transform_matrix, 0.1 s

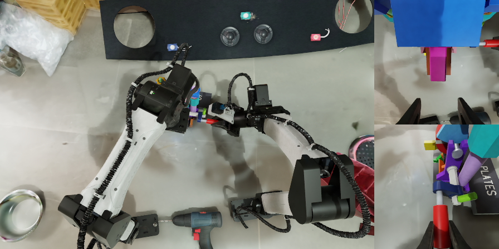R 315 -120 97, 24 72 -65, 94 -34 -2, 18. L 297 33 220, 17 -3 -99, -33 -94 -3, 47. Camera 87 17 829, 30 -5 -95, -15 -99 0
right matrix: 0.232 0.942 0.244 0.315 0.606 -0.336 0.721 -0.120 0.761 -0.019 -0.648 0.097; gripper: 0.018
left matrix: 0.929 -0.330 0.166 0.297 -0.330 -0.943 -0.029 0.033 0.166 -0.028 -0.986 0.220; gripper: 0.047

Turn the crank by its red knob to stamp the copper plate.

right matrix: 0.226 0.941 0.250 0.318 0.605 -0.337 0.721 -0.120 0.764 -0.012 -0.646 0.098; gripper: 0.017
left matrix: 0.929 -0.330 0.167 0.297 -0.330 -0.944 -0.030 0.033 0.168 -0.027 -0.985 0.220; gripper: 0.048
